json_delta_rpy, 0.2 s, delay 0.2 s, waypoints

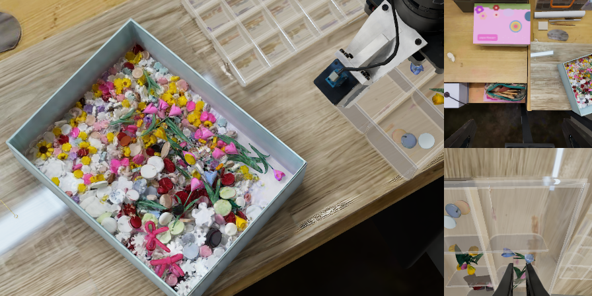R 291 -259 39, 3 -6 -100, 99 17 2, 15. L 273 278 312, 46 2 -89, 2 -100 -1, 95. Camera 58 74 844, 27 -15 -95, -50 -87 0

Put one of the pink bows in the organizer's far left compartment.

{"right": {"position": {"x": -2.5, "y": -6.1, "z": -11.4}, "rotation": {"roll": -1.5, "pitch": 1.2, "yaw": 0.6}, "grip": 0.23}, "left": {"position": {"x": -0.1, "y": 0.0, "z": 0.1}}}
